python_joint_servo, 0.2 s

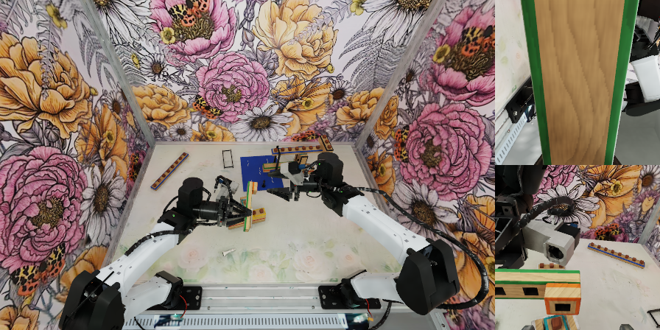R joints 23 77 56 4 -58 -25, 282 -30 289, 13 98 -16, 98 -10 18, 54. L joints -25 63 38 5 67 -65, 187 48 252, -6 -99 -13, -11 -12 99, 31. Camera -124 54 866, 64 -1 -77, -1 -100 1
right.servo_j([0.400, 1.339, 0.981, 0.062, -1.018, -0.442])
right.gripper.move(0.054)
left.servo_j([-0.433, 1.098, 0.659, 0.085, 1.172, -1.137])
left.gripper.move(0.031)

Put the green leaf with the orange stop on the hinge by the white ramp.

right.servo_j([0.391, 1.340, 0.955, 0.022, -1.050, -0.464])
left.servo_j([-0.433, 1.094, 0.665, 0.106, 1.172, -1.139])
left.gripper.move(0.000)
